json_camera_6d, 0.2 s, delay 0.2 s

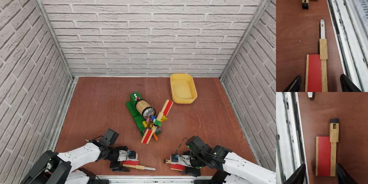R 225 378 808, -40 56 72, 13 -75 65, 56. L -49 366 825, 66 56 49, -14 74 -66, 65. Camera 901, 0 -63 -77
{"right": {"position": [0.225, 0.378, 0.808], "rotation": [-0.906, -0.355, -0.232, 0.126, -0.748, 0.652], "gripper": 0.056}, "left": {"position": [-0.049, 0.366, 0.825], "rotation": [0.737, -0.371, -0.565, -0.135, 0.739, -0.660], "gripper": 0.065}}

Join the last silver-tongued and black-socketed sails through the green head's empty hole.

{"right": {"position": [0.221, 0.381, 0.824], "rotation": [-0.901, -0.362, -0.237, 0.146, -0.770, 0.621], "gripper": 0.053}, "left": {"position": [-0.045, 0.370, 0.840], "rotation": [0.743, -0.350, -0.571, -0.125, 0.765, -0.632], "gripper": 0.064}}
